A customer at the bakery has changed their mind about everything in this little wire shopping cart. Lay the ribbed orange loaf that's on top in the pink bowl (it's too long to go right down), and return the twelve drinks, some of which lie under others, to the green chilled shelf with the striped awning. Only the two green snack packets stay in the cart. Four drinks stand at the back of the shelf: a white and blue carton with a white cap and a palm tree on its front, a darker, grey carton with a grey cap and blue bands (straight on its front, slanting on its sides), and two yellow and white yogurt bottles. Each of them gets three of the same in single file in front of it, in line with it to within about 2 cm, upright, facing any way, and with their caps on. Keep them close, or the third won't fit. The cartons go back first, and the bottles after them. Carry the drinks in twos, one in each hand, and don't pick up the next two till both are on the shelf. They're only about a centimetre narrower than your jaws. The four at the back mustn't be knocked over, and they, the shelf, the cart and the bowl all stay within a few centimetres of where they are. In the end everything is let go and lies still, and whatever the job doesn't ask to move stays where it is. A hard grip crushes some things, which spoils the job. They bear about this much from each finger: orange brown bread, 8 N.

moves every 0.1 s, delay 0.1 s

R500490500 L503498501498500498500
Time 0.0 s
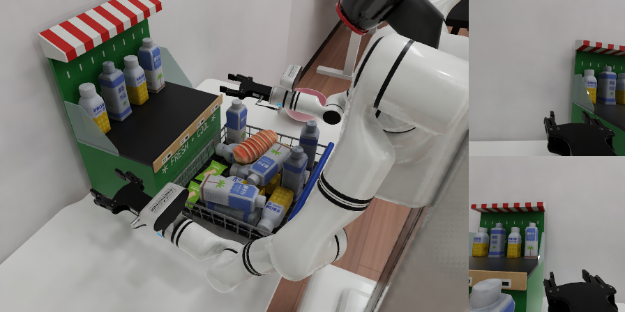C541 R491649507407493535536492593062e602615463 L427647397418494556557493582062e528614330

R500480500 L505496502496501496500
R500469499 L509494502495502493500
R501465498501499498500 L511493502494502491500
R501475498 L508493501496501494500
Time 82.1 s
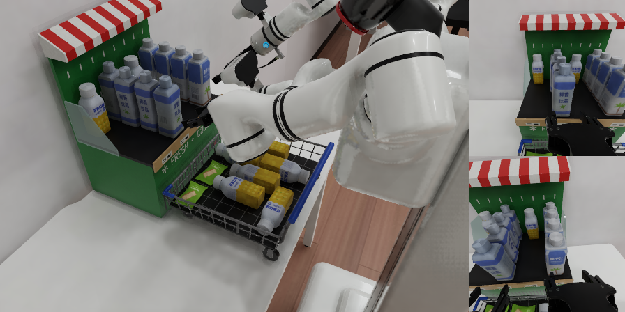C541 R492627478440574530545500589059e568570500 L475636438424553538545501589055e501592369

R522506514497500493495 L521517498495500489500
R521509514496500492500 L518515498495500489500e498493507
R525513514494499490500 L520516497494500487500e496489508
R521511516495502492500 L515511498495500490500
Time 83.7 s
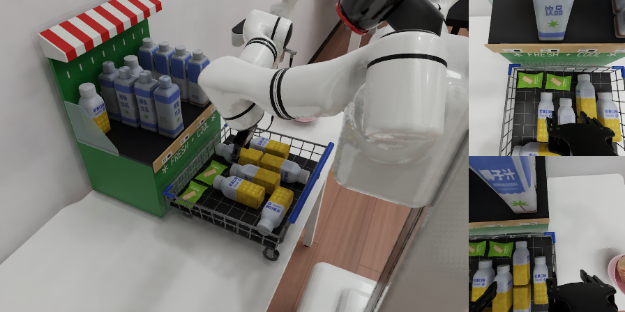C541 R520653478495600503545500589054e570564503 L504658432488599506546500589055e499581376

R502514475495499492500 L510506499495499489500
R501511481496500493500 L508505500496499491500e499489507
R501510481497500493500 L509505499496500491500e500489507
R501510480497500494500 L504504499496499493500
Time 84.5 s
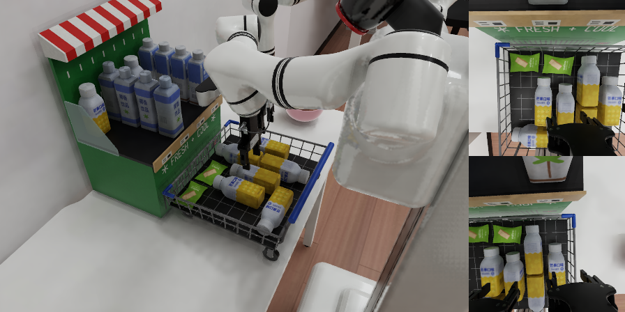C541 R521661465511599494544501590054e559570495 L510662430510599495546500589055e500577381

R500504490498500498500 L504502501499500497500e500492505
R501504492498500497500 L504502501499500497500e500491505
R500503492 L499501499498500499500
R500503492499499498500 L500501500498499498500
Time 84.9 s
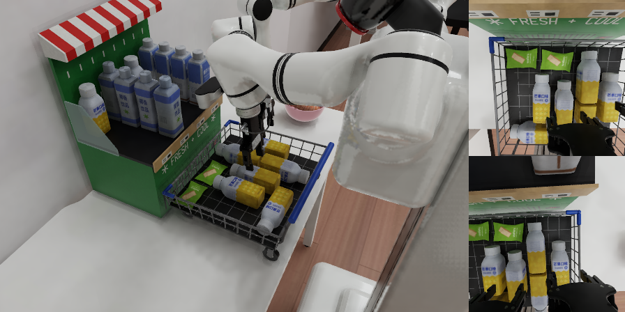C541 R520662462514599492544501590054e556572492 L511662430514599493546500589055e501576382

R501502494 L502501500
R501501496
R501501498
R501500498
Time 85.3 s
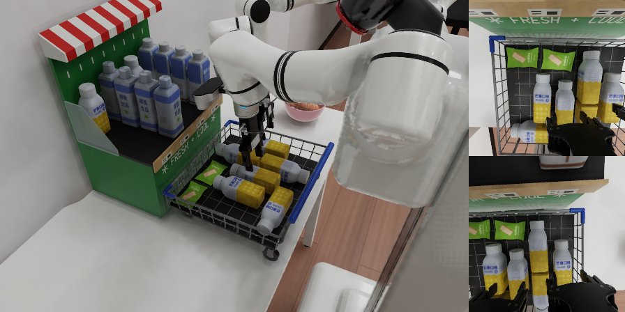C541 R521663460515598491544501590054e555573491 L511663430516598492546500589055e502576384

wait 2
R501507497500501499500 L503507501
R502513496 L504514500500501500500
R502517497499501499500 L504518499
R503517498 L502519498
R503517498 L502518498
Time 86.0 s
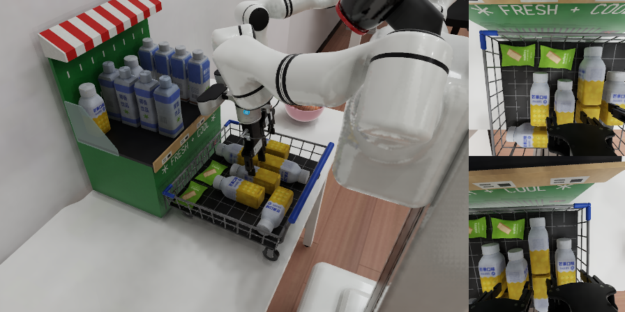C541 R522669459517598490545501589054e555575490 L513669430516598492547499589055e504578384

R502516498 L501517498
R501512500 L501513498
R501508500 L500509498e499498500
R500504500500500500460 L499505499500500501460e497496500
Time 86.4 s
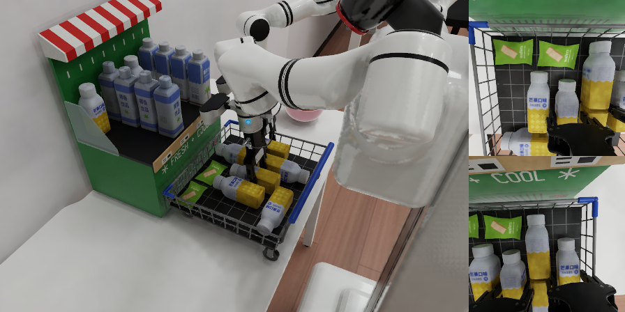C541 R523673458517598490545501589054e556578489 L515674429517598492546499589055e505580384

R500502500500500500460 L496501500500500502460
R499501500500500500460 L497500501501501501460
R499501500500500500460 L497500501501500501460
R499501500500500501460 L497500500500500500460
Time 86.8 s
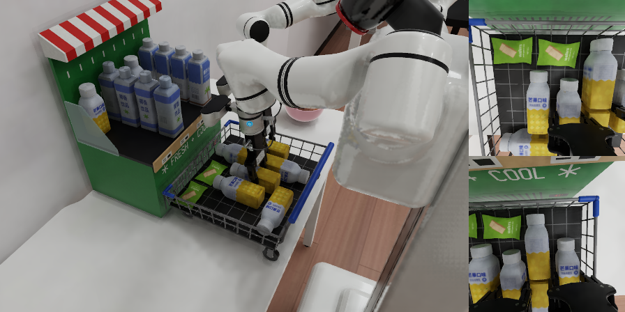C541 R523674458517598490545501589045e556578489 L515674429516598492547499589046e504579384

R499496500 L497494500
R499491501 L498489501
R499485501 L500483501
R498482500 L501480500
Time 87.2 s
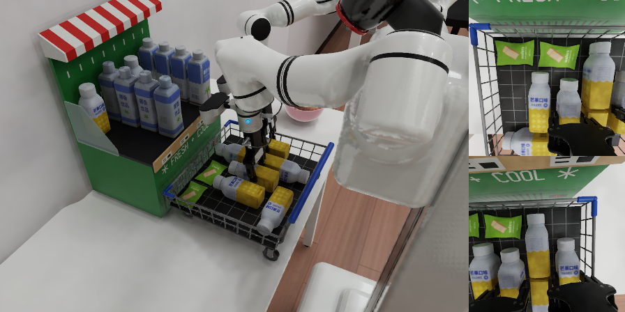C541 R523671458517598490545501589045e556577490 L514671429515598492546500589046e503577384

R498478500 L500476500
R499475500 L500473500
R499484501 L500482501
R498494500 L500494501e496492500
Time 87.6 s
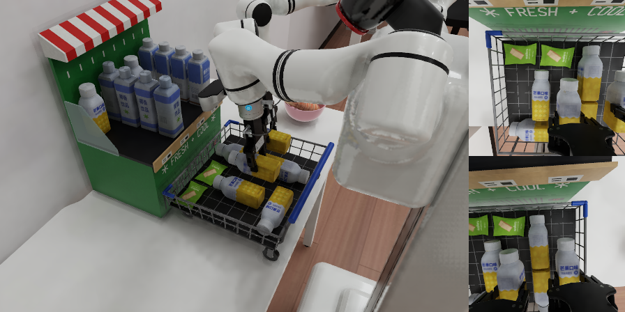C541 R523663458516598490545502589045e556573491 L514662430515599492547500588046e501574383

L501499500e497495500
hold
hold
hold
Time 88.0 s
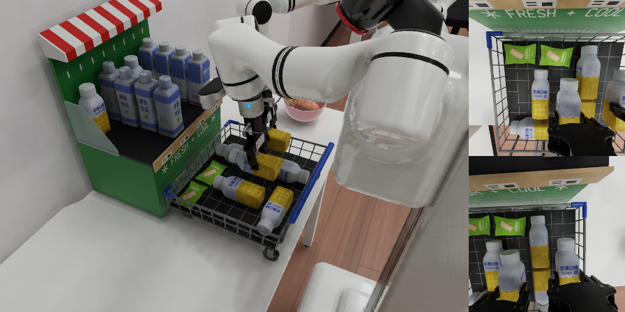C541 R522663458516598490545502589045e556572492 L514662430516598492547500588046e499572382

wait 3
R497495501502500503490 L495495498502500503490
R494490501503500506490 L491491497504500506490
R487484501505498511490 L483487496506501509490
R483479501507498514490 L480483495507501511490
R480477499508498516490 L476480493508501513490
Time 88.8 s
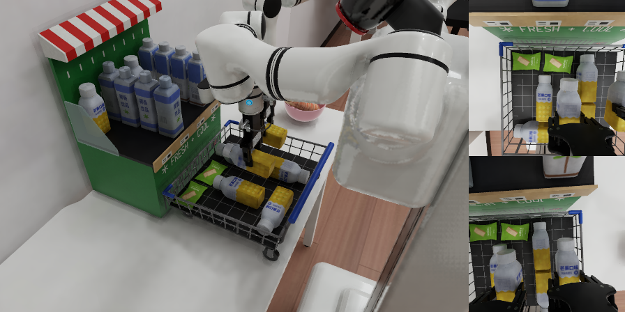C541 R518656459503600498545501589045e557569494 L508656428503600500546498589046e494570376

R478477497508498518490 L475480492509501514490
R477478496508497518490 L473481491509502515490
R478479496508497518490 L473482490509502515490
R478481496508498518490 L473482490509501515490
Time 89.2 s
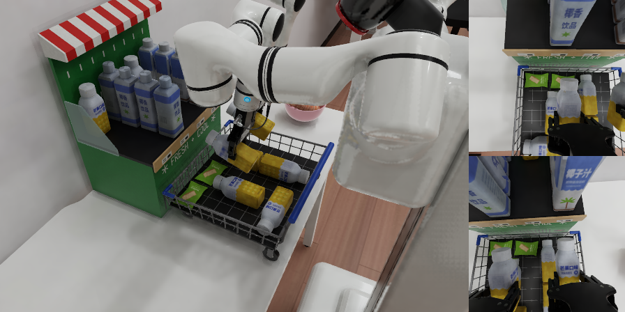C541 R509647458478597509544501590045e556565494 L497648425483598513547496588046e487566367

R478482495509498517490 L473482490509501515490
R478482493509497517490 L474483491509501515490
R477483492508497517490 L474484491509501515490
R477484494508498517490 L474484491508501516490
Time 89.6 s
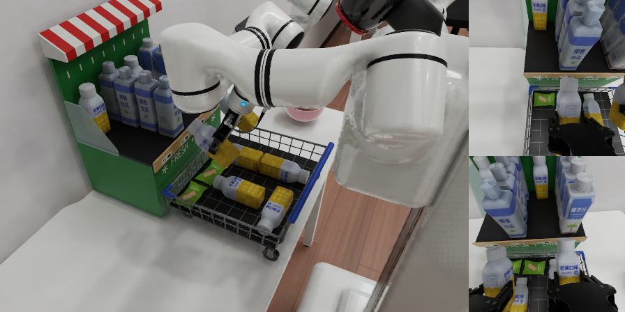C541 R500639457455587521543501590045e552565490 L486641422462589526548495587046e484564360

R477484494509499518490e483503481 L474484492508500516490
R477484495509499518490e483503479 L476485494508500516490
R477484496509498517490 L476485494507500516490
R477484499508499517490 L476486495507500515490
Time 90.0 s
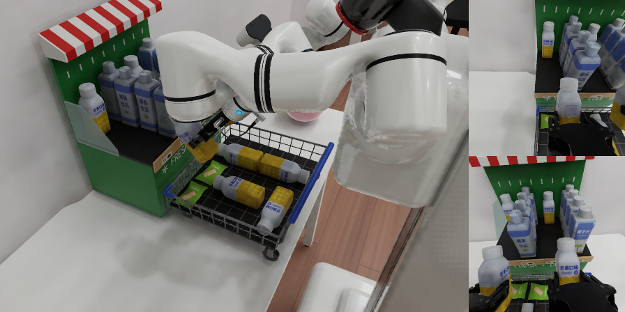C541 R490632456434569530543501591045e546567482 L475634419442574536549496587046e483565356

R477484500508500517490 L476487497507499515490
R477484502509500517490 L476488498507499516490
R477484503509500517490 L476488500507499516490
R477485504509501518490 L474490501506498516490
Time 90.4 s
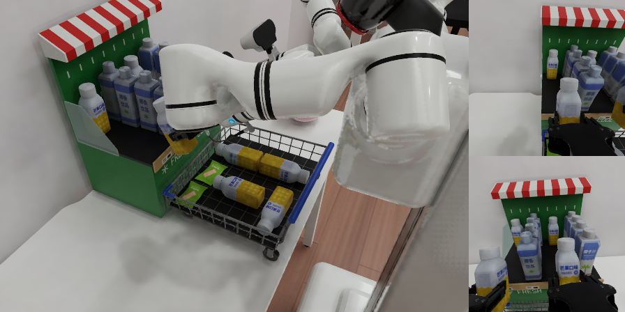C541 R480626457420547538543500590045e543573475 L465628419428554542549497587046e484570354

R478486505509501518490e503525488 L471491503506498516490e507528489
R475491506508501517490e507527492 L469493507507498516490e508532485
R474496510507502516490 L466497508508497515490
R483499505504500509490 L480499506504499509490
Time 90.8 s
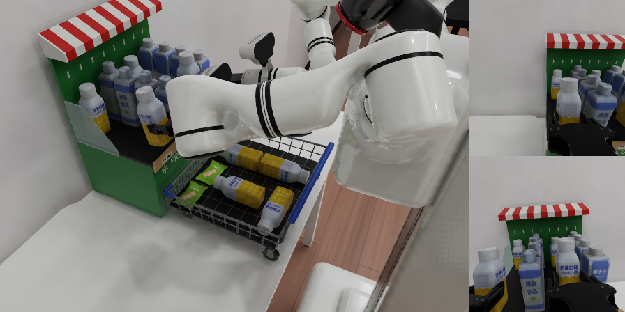C541 R470622460413521544545501589045e543580471 L452625422416532545547499588046e486579351

R484504505502499504490 L481501508502499507490e508519492
R478507509e511513506 L474501516504499509490e512526493
R481506509501500502490e513516507 L475503511504498508490
R480507511 L476505512502498505490
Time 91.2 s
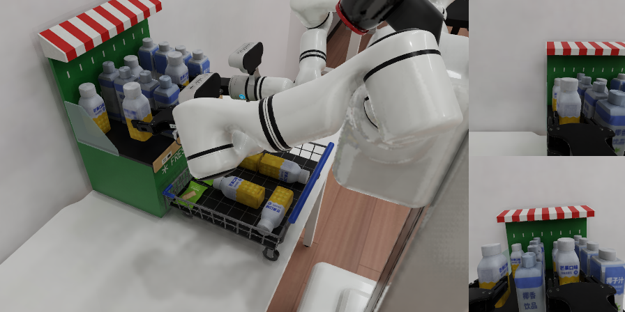C541 R463624463412518544545500589045e545584471 L443625427413521545546500589046e489585350

R474510511 L474508517501499504490
R482505508 L483503512e510516496
R483505507e509513500 L485503509e510517492
R479508506e510516498 L481508507
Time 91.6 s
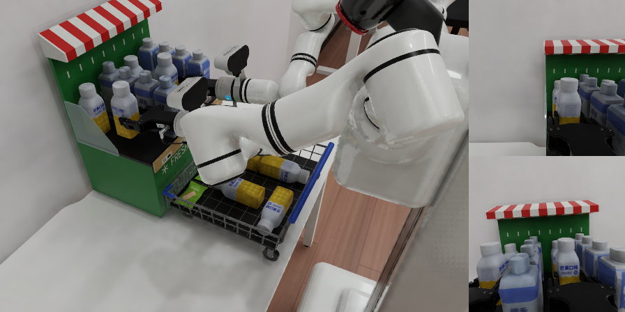C541 R454627467412517543544500590045e547586472 L435628432412518545545501589046e492589352

R483508509 L482506507
R486505507 L487503508
R486504504 L489503507e506507501
R488502503e505510495 L490503506e506508499
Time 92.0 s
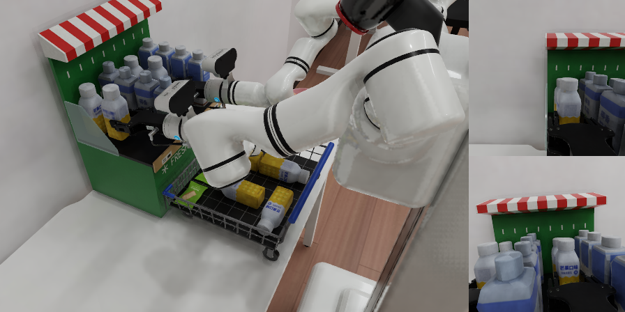C541 R448631471412518544545501589045e549589471 L429631435412518544545501589046e493591352

R490501501e507512496 L492503503
R493503502 L494502503
R495501501 L496500503
R496502499 L498500503
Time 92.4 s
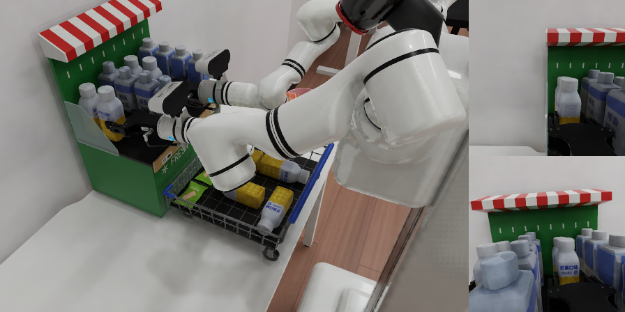C541 R446632473412518544545501589045e550592469 L426633436412518544545501590046e495592353

R496503498 L498502503
R496505498 L498504503
R496504498e504508494 L498504503
R498501497e504507496 L499501502
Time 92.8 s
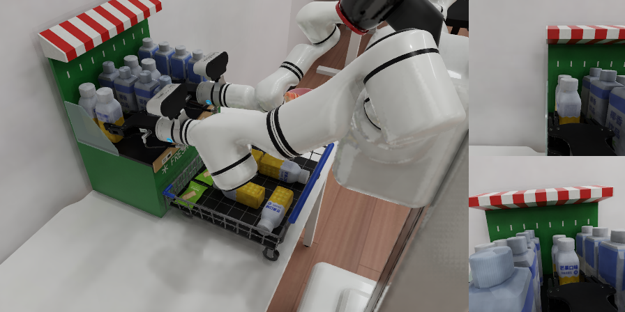C541 R444634473412517544545501589045e550593468 L425635436412518544544500590046e495593354

R500501498 L500498502
R500501498 L501498502
R500501498 L501498502
R500501498 L501498502
R500501498 L501498502
R500501498
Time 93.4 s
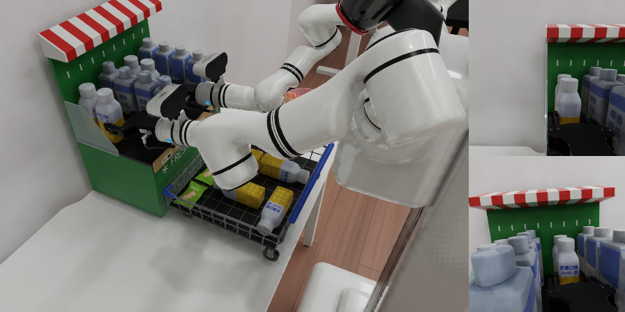C541 R444634473412517544545501589045e551594468 L425635437412518544545500589046e496593354

R500501498
hold
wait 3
R500501499500500500514 L500500500500500500517
R500501500500500500512 L500500500500500500517
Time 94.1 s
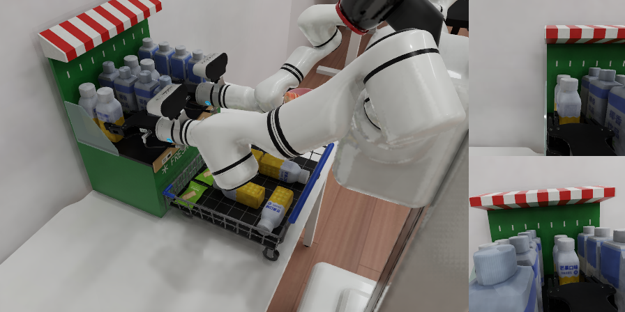C541 R444634472412516544545501590046e551594468 L425634437412517544545501589047e496593354

R500500500500500500509 L500500500500500500514
R500499502 L500503499
L500503499
R500499502 L500502499
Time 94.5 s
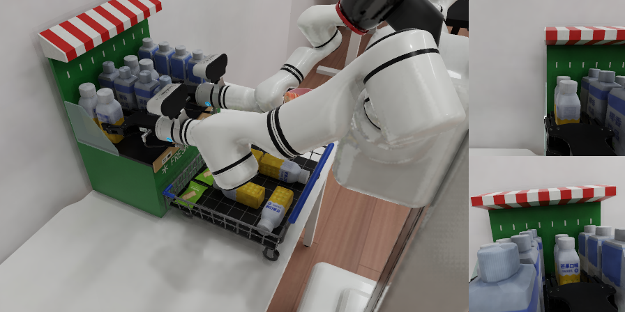C541 R444634472412517544544501590056e551594468 L425634437412517544545501589061e495593353

hold
R509496496 L508498495
R518492492 L516494491
R525489488 L523490488
R528487486 L526488486
R518492490 L517492491e504508486
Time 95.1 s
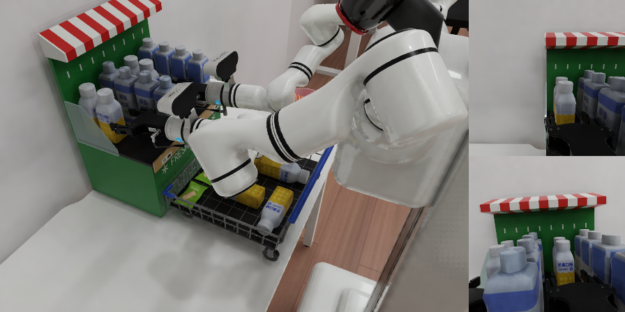C541 R453630468412517544545500589056e553595471 L434630433412517544545501589061e496594349

R519491490 L517492490e506510485
R526487489 L524490486
R519491489e510508502 L518492491
R519491490e511510500 L518492491
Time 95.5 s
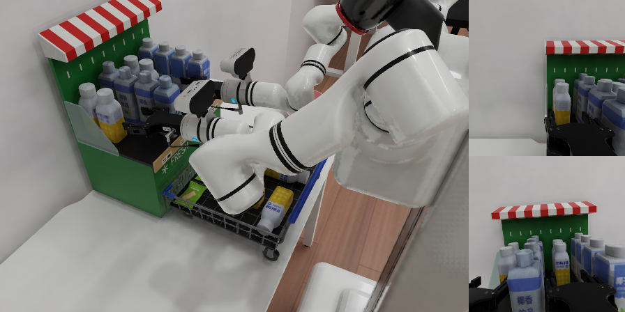C541 R461626464412516544544500590056e556596472 L442627429412518544545501589061e497597344

R526489488 L523489486
R518491488 L518492491e509510489
R518494489497500496500 L516493486501499497500e511511486
R525493489496500492500 L521493478502497494500
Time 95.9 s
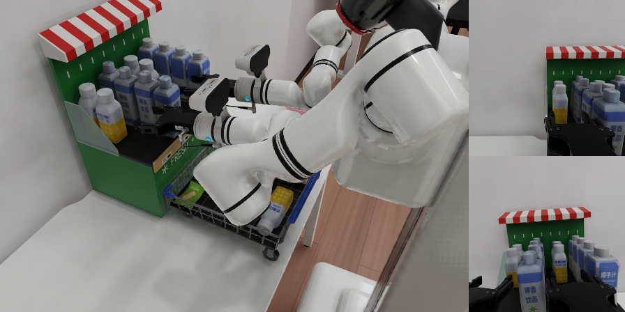C541 R470623460412519544545499589056e559598473 L450624424412519544545501589061e499599341

R516495492496500495500 L514494484502498496500
R508507494494500492506 L509499483501497492500
R508518492491500486506 L509501476501494488500
R510521484489500486500 L507502474502492486500e509507493
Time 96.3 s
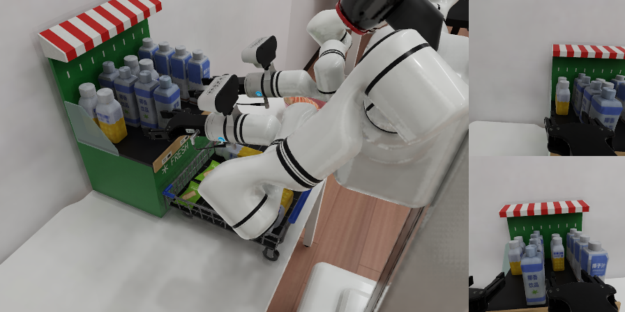C541 R476626456416536541545501590061e558599472 L455623416413528539540494592061e502601337

R512523480490500486500 L505505477502492486500e509507496
R509518482493499490500 L503504485502494490500
R509516483492499490500 L504506487502494489500
R513522479491499486500e488493494 L506509484502492486500
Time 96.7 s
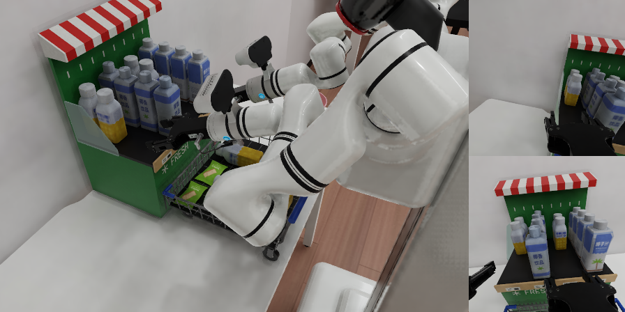C541 R480635449424555536545504589061e557599469 L457626408416543532529487595061e504603336

R508513485494500491500e487490497 L503505489501494491500
R506510487495500491500 L504506492501494491500
R511516485492500486500 L507509489502492487500
R513518480489499484500 L509510489503490484500
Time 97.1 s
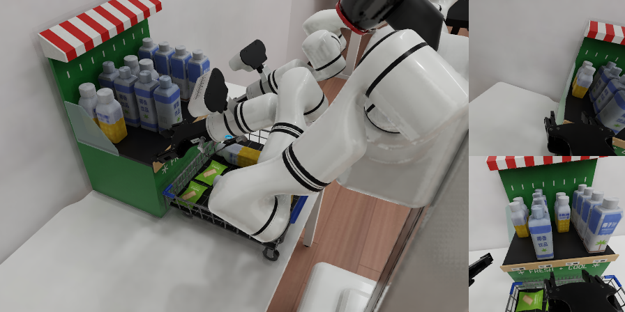C541 R485642442436571528545505589061e553596468 L459630403421557524516482597061e506605340

R511517482490500484500e487486500 L509510490503490484500
R510515482490500484500e484481502 L511510493503491484500
R508513484491499484500 L512510493502491485500
R508513485490499484500 L513510495502490485500
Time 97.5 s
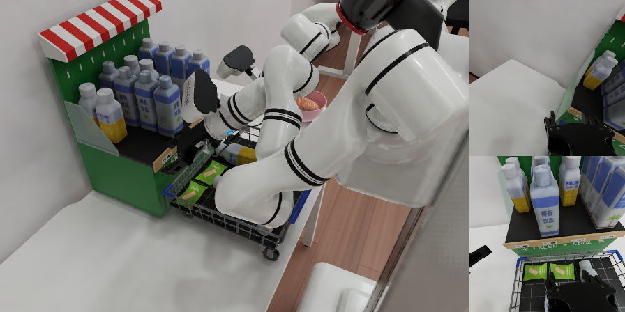C541 R490650435455588516545507589061e549592467 L464634399434573516498477597061e507605346

R509513484490500484500 L514511496502490484500e493493515
R509512484490500484500e488483501 L515511498503491484500e490491512
R509513484490500483500e487481501 L513509497502491485500
R507511489491500484500 L515510499502491485500
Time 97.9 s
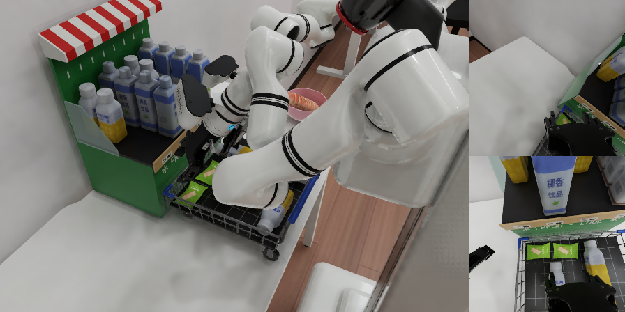C541 R495656428479598502546508589061e546588466 L470639398451586511479476595061e505603351

R507510488491500485500 L516509501502492486500
R504507491494500490500 L510505500501494491500e483487497
R503506491495501492500 L504503499500496494500
R504506491495500492500e493489496 L507505501501496493500
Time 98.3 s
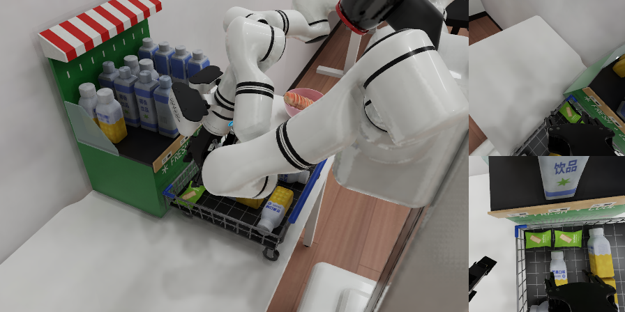C541 R498660424496600493547508588061e542585464 L475642398464593508467479592061e502600353

R504505492495500493500e493488497 L507504501501496493500
R501504497497500495500 L507503501501497494500e490491496
R501503498498500496500 L504502500501498496500e487489493
R501503495498500496500 L501502499500498497500
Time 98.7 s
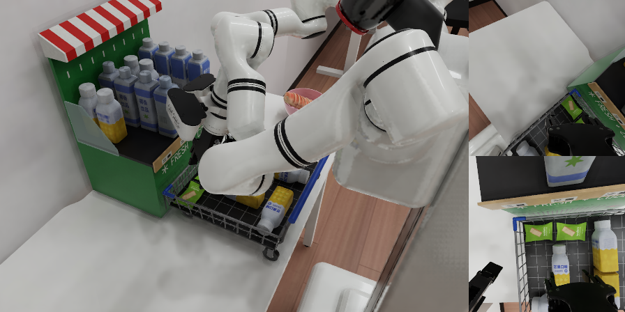C541 R499662422504599488547509588061e540582461 L478644398472596509461480590061e501599353

R502503493497500495500 L504503501500497496500
R503503493496500494500 L506503502501497495500
R501502495497500497500 L504501501501498497500e489490493
R499501497 Le488489493
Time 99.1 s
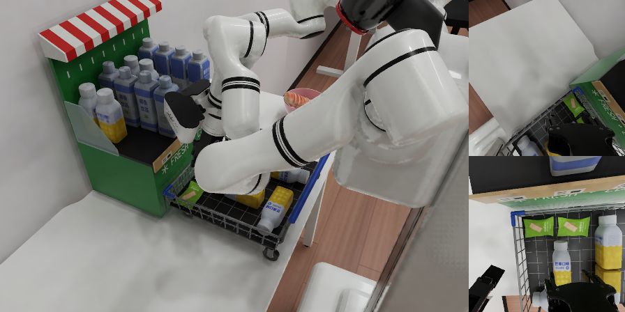C541 R500663421511598484547509588061e539580459 L481645399478597509456482588061e499597352

R499500498e498495502 L497499499
R500500498e498495502
R498499501
hold
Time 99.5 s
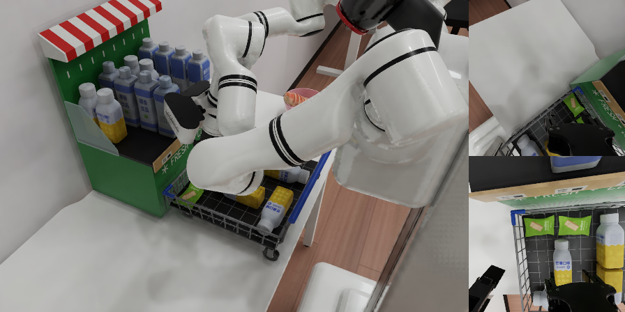C541 R500663420511598483547510588061e538579459 L480645399477597508457482588061e497596350

hold
hold
hold
hold
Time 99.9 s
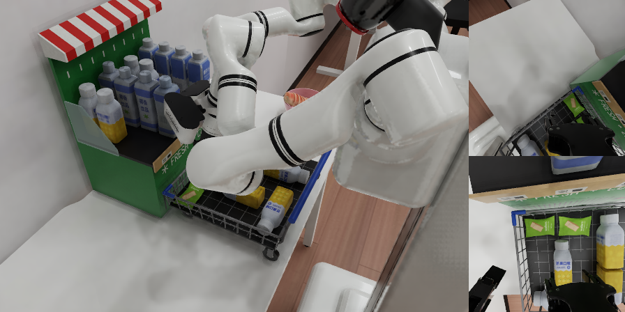C541 R500663420511598483547510588061e538579459 L480645399477597508456482588061e497595350

hold
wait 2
R501508498
R502515496500501500500 L501500501
R505519496
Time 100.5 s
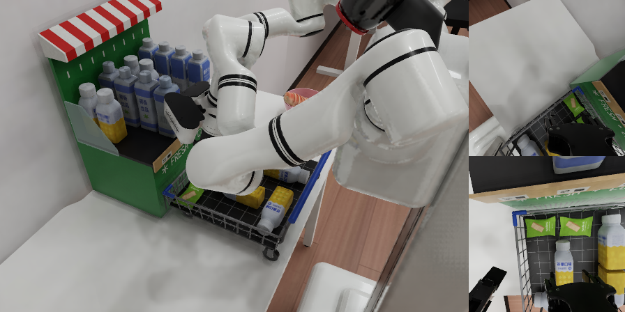C541 R500665419510598483547510587061e539580458 L480645399477597508456482588061e496595350

R504519497 Le489487494
R503519498 Le486484492
R503519498 L497499498
R504518498e500501495
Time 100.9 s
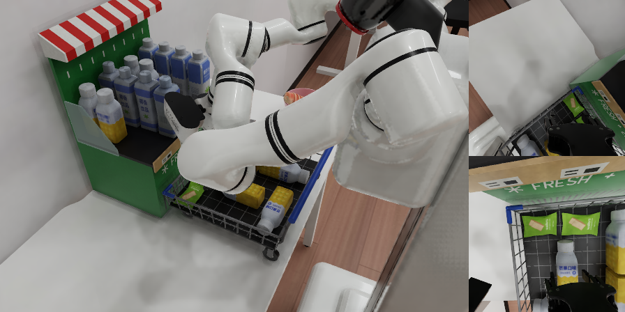C541 R501673418510598483548510587061e540583457 L480645399476597508457482588061e493592348

R504518497e499500495 L502501499
R502513499 Le487483493
R501509500 Le486481492
R501504499500500499460 L497499499
